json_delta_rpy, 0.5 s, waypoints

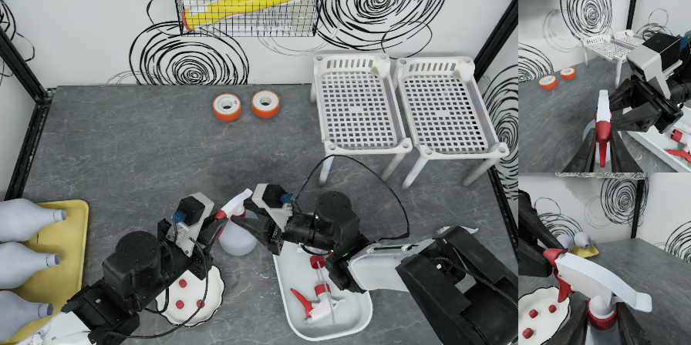R 320 27 149, 32 94 -12, 95 -32 -3, 31. L 283 66 198, 74 -61 -29, -63 -77 1, 16. Camera 6 1 845, 50 -1 -87, -2 -100 0

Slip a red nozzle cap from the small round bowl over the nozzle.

{"right": {"position": {"x": 0.2, "y": 0.7, "z": 1.5}, "rotation": {"roll": 0.2, "pitch": -0.5, "yaw": 0.1}, "grip": 0.58}, "left": {"position": {"x": 0.1, "y": -0.2, "z": 0.5}, "rotation": {"roll": -0.2, "pitch": -0.2, "yaw": 0.0}, "grip": 0.38}}
